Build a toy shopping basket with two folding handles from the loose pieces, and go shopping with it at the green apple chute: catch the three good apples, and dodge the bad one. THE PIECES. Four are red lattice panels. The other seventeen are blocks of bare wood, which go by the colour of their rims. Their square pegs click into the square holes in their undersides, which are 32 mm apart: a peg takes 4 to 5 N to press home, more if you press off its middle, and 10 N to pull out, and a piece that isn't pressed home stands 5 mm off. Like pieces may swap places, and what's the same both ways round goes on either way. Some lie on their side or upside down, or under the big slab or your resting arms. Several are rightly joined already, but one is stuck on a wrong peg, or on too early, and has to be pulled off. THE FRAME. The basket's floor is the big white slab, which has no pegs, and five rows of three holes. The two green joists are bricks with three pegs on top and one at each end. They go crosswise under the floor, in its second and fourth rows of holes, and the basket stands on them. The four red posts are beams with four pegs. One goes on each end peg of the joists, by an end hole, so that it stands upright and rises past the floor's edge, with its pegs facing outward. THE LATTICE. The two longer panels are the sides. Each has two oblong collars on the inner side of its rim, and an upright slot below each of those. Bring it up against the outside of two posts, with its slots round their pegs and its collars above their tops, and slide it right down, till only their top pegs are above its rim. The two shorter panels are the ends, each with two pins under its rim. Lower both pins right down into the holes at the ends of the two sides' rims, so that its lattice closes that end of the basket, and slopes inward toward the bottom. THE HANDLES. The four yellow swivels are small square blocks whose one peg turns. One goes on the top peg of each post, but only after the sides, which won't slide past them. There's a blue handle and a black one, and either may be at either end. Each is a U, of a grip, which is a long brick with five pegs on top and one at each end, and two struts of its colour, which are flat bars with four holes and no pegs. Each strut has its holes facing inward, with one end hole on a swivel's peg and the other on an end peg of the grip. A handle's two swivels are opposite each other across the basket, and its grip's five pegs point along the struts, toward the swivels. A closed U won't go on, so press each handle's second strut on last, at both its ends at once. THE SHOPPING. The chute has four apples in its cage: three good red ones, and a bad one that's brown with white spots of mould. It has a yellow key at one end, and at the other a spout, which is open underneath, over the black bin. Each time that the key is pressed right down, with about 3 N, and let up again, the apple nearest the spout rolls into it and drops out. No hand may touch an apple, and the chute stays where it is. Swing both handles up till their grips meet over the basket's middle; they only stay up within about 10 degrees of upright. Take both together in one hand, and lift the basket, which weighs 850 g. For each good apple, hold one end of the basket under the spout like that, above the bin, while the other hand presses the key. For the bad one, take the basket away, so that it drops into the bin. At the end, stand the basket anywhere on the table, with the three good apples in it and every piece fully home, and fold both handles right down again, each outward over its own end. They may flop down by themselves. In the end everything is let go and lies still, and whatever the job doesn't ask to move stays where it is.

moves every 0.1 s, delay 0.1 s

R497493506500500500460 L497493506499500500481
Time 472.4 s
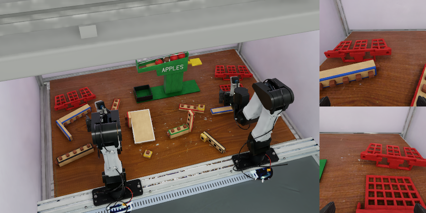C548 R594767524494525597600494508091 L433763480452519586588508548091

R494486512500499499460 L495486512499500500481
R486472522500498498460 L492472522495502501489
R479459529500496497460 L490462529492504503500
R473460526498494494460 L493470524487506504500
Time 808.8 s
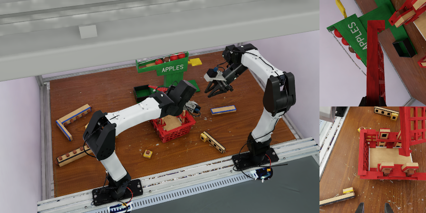C548 R556734483429565472460496592024 L517725475498549587463581454012

R500489516494512509500 L476511509487501487490
R501490516494511508500 L475508509487501485490
R501491514494510508500 L476504509487502483490
R501493512495508506500 L481502507488503484490
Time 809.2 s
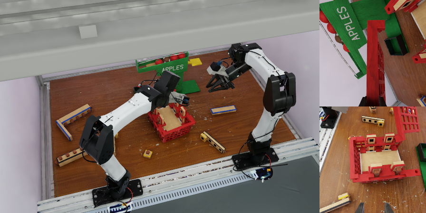C548 R557731488421557478472498596024 L505726480500558582477579444012

R501493511496508506500 L480500507488503482490
R501493510496507506500 L481500506487504480490
R501495508497506505500 L490502502488505483490
R500497505497504503500 L488503504487505482490
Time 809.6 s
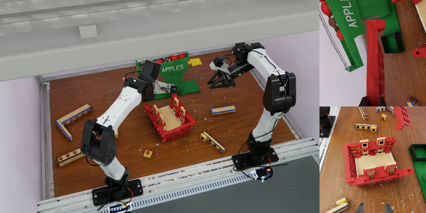C548 R559728491417552482479501598024 L493722486505563577493577437012

R498500502498502502500 L489506506485506480490
R498501501 L486508510483506477490
R498501501 L484510512483505475490
R499502501 L493512510482507473490
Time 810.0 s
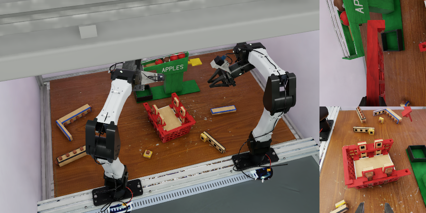C548 R559728492415550483481501598024 L482719491513568572508572431012

R499502501 L497513509482508472490
R499502501 L501514510483508471490
R499502501 L502517511483508471490
R499502501 L506521512483507470490
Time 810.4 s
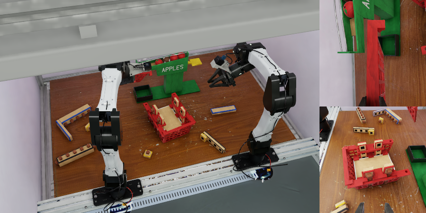C548 R558727492415550483481501598024 L475720497528571564523560423012

R499502501 L508523513483506470490
R500502500 L514528514482505470490
R500502499 L518531515481504471490
R500503499 L525535513481503473490
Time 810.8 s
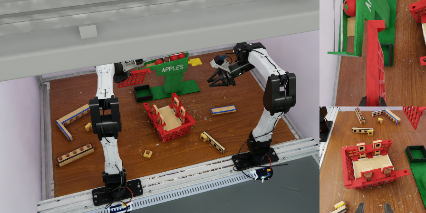C548 R558727493415550484482501598024 L472726505544571555535543416012

R500503499 L529538511480502475490
R500503499 L528533506483501479490
R500503498 L532531505485501482490
R500503498 L539531503486501485490
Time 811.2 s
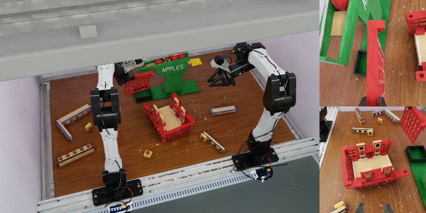C548 R558727493415550484482501598024 L476736510554572545543522412012

R500502499 L543535502486502486490
L543540498485501487490
L538541495485501489490
L532536494487500491490
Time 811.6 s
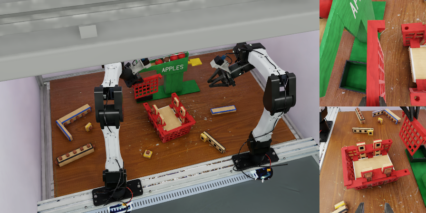C548 R558728493415550484482502598024 L486743512558572539545512411012

L524526495490501492490
L521524494491501493490
L519525493491501494490
L519526491490501495490
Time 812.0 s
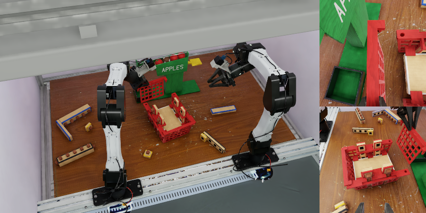C548 R558728493415550484482502598024 L491747512560571537547506412012

L519526490491501496490
L515524491491501496490
L513524491492501496490
L513521492492502496490
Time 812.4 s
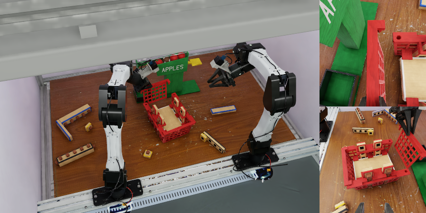C548 R558728493415550484482502598024 L495750511560572535547503412012

L514523491492502497490
L515523490492502497490
L512522490492502497490
L509521490492502497490
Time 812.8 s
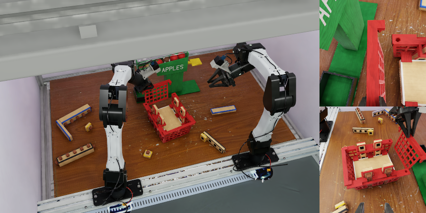C548 R558728493415550484482502598024 L497751511560572535548502412012

L507519492493502497490
L507518492493502497490
L507518491493502497490
L507518491493503496490
L508518491493503496490
L508518491493503496490
L508518491493503496490
L508518491493503496490
L508518491493503496490
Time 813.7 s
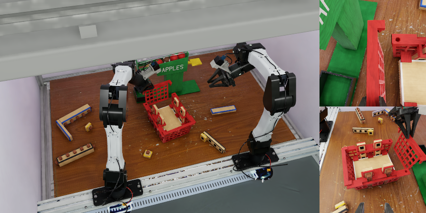C548 R558728493415550484482502598024 L497752511559573534548502412013

L508516491494503496490
L507509493496502497490
L506501496498502497490
L505497498
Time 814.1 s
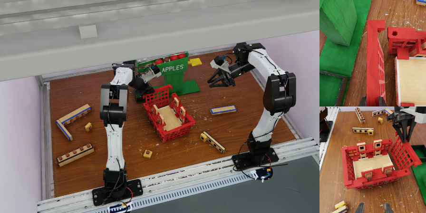C548 R558728493415550484482502598024 L498757509561574530548497412013

L504497498
L503498498
L503498498
L503498498
L503498498
L503498498
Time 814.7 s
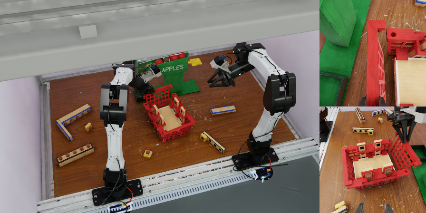C548 R558728493415550484482502598024 L498756509561573530547496412013

L503498498
L502499499
hold
hold
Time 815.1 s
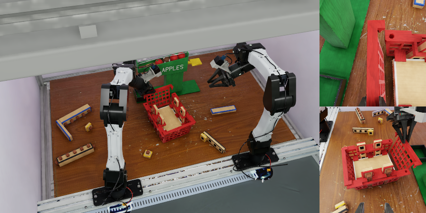C548 R558728493415550484482502598024 L498756509562572529547496412013

hold
L502501496501501500490
L503502494503501500490
L504504491504501501490
L504499491506501501490
L504490493508501501490
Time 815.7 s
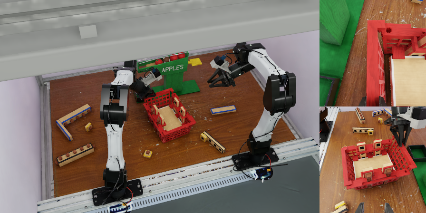C548 R558728493415550484482502598024 L499761507563573528546494411013

L504487494507501501490
L505489492506501501490
L505491490506501501490
L505492490505501501490
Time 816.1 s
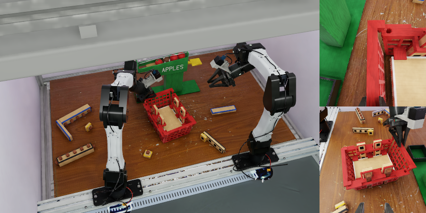C548 R558728493415550484482502598024 L499761506563571531546499411013

L505492491
L505493492
L504493492
L504493492
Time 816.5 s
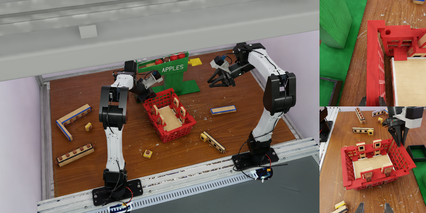C548 R558728493415550484482502598024 L500760506563570534545502411013

L504493492
L504493492
L504493492
L504493492
L504493492
L504494492
L501495496
L496496501
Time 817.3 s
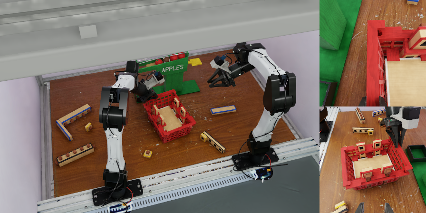C548 R558728493415550484482502598024 L502760503563571532544501410013

L495497503
L495497503
L495497503
L495497503
L495496503
L496497503
L497497502
L498498502
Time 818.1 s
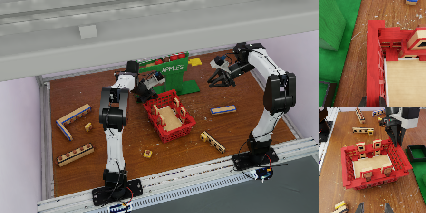C548 R558728493415550484482502598024 L502759503563571532544502410013

L497499502
L497499502
L497499502
L498499502
L498499502
L497499502
L496499502501499499490
L496499501
L496498501501499498490
L497498501
L498498502
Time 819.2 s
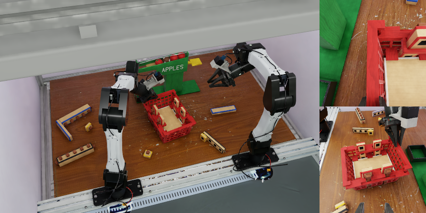C548 R558728493415550484482502598024 L501759503563571532544502410013

L498498502
L499498503
L499498503
L499497503
L499497503
L499498503
L499497503
L499498503
L499498503
L499497503
L499498503
L499498503
L499498503
L499498503
L499498503
L499497503
L499498502
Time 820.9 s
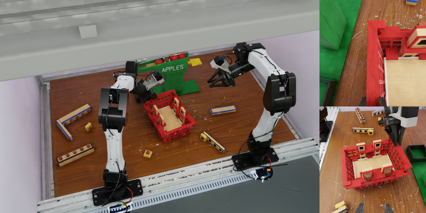C548 R558728493415550484482502598024 L501759503563570533544501410013

L500499502
L500499502
L500499502
L499500502
L499500502
L499500502
L499502502
L499505502
L499508502
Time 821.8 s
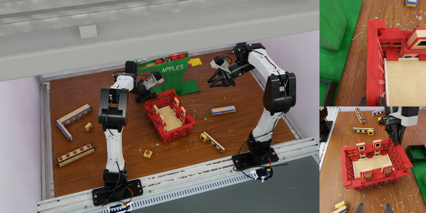C548 R558728493415550484482502598024 L501759503564569533544501410013

L499510502500499500490
L499509503
L499510503499499500490
L499511504
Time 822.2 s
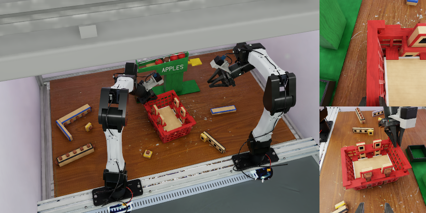C548 R558728493415550484482502598024 L501760503564569533545501411013

L499513503
L499516503497500500490
L499518502497500500490
L499517503497500500490
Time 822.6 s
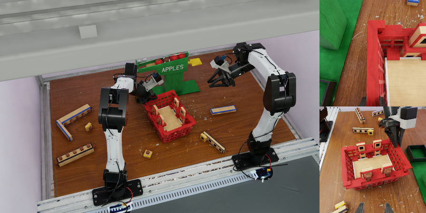C548 R558728493415550484482502598024 L501761503565569534545502411013

L500516503
L500515502
L500515502
L500515502497500500490
L500515502
L500515502497500500490
L500515501497500501490
L500514501497500501490
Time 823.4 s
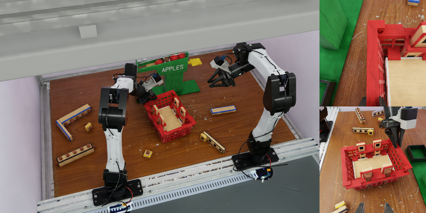C548 R558728493415550484482502598024 L501762503565568534545501411013

L500512501
L499510501
L499509501
L500509501
L500509501
L499509501
L499509501
L499509501
L499509501
L500509501
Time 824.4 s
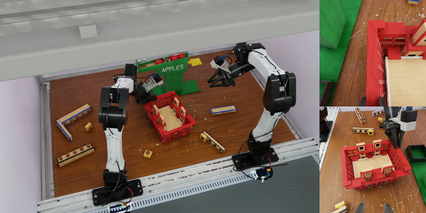C548 R558728493415550484482502598024 L501763503565569533545500411013

L499508501
L499504501
L500502501
L500502501
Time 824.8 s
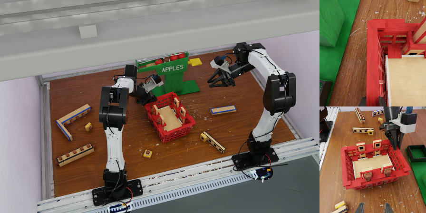C548 R558728493415550484482502598024 L501764503565569532545499411013

L500502501
L500502501
R499500495499500496532 L499502501500500501516
R498501491499500493532 L499502501500500501516
R497501485499501487517 L500502501500500501514
R496500480499501483500 L500502501
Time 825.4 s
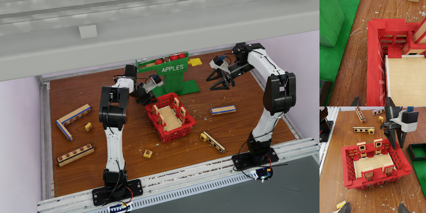C548 R558729492416552482482505598055 L501764503565569532545499411027

R495498476501503478500
R495496476501506475500
R490495477503510473500
R487494480504513473500
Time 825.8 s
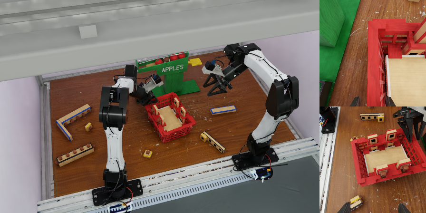C548 R554729482428566479482511598055 L501764504565569532545499411027

R480495485506516477500
R474494492508519481500
R473493498509519486500
R469492501509519491500
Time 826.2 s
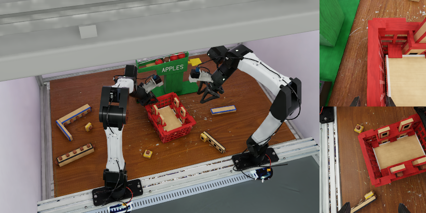C548 R545729472445582483489513599055 L501765503565569532545499411027

R464493503509519495500
R459496501508517497500
R469494506508514500500
R468493505508513503500
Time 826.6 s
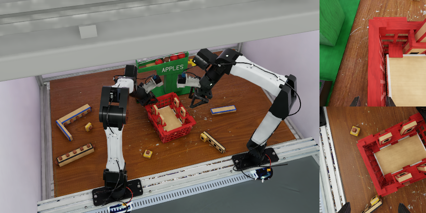C548 R535730466453588491500510599055 L501765504564569532545499411027

R465493501508512504500
R457494494508511505500
R465492498507509505500
R466494500506510507500
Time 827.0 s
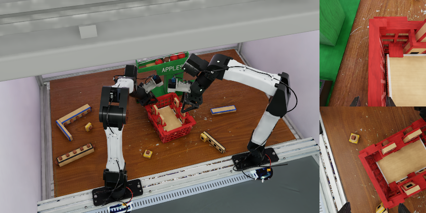C548 R527732461455589496507508599055 L501765504564570532545499411027

R464495497506510508500
R457498491506510508500
R464497493506507507500
R466500495505508507500
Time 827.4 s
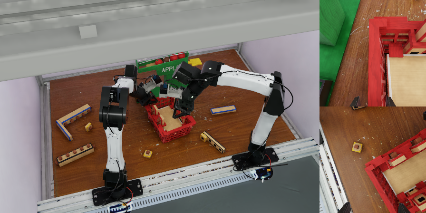C548 R519735456454589499512508599055 L501765504564570532545499411027

R465500495505509508500
R461504490505509509500
R467502492505507508500
R469507493505508507500
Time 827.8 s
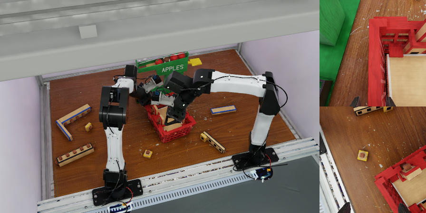C548 R511739450453589501515507599056 L501765504564570532545499411027

R471513493505509507500
R469521488504509506500
R470529485504508505500
R471529488504509506500
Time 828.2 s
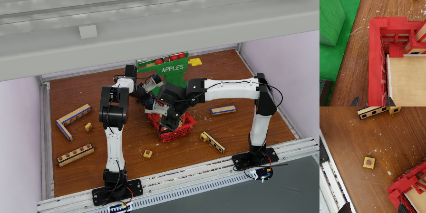C548 R505747444454589503519507598056 L501765504564570532545499411027

R473529491505510507500
R477530495505510507500
R481530499506510507500
R483528502506509507500
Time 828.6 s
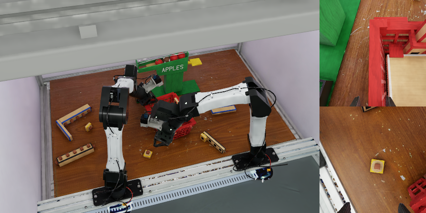C548 R502760438456590506524506597056 L501765504564570532545499411027

R484515505506508507500
R485510506506507507500
R487507507505506507500
R490510507505505506500
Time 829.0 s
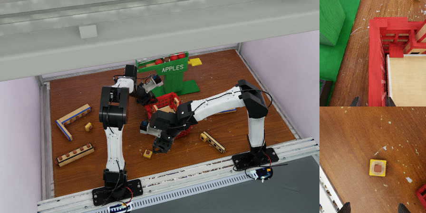C548 R501768438457590510529504595056 L501765504564570532545499411027

R492511506505505505500
R491507506505504505500
R490503506505504506500
R490501506506503506500
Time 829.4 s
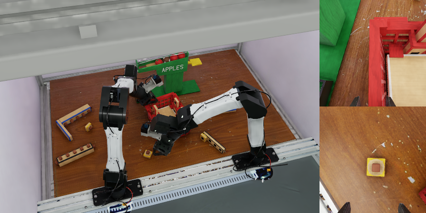C548 R502773438457590511532503595056 L501765504564570532545499411027

R492503507506503505500
R493504506506503504500
R493505507505504504500
R492502506505503504500
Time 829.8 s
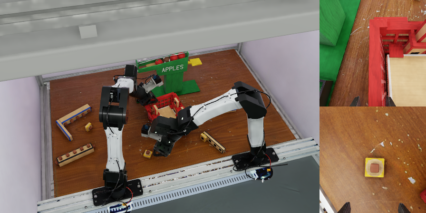C548 R503775438457590513533502594056 L501765504564570532545499411027

R491499506505503505500
R491496506505502505500
R491496506505502505500
R492496505505502505500
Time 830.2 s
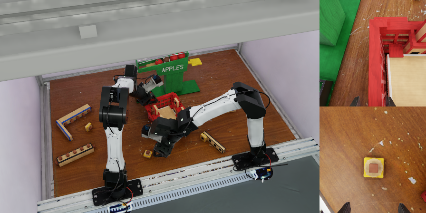C548 R503776438458590513533502594056 L501765504564570532545499411027

R491496505505502505500
R491496505505502505500
R491495505504502505500
R491495505504502505500
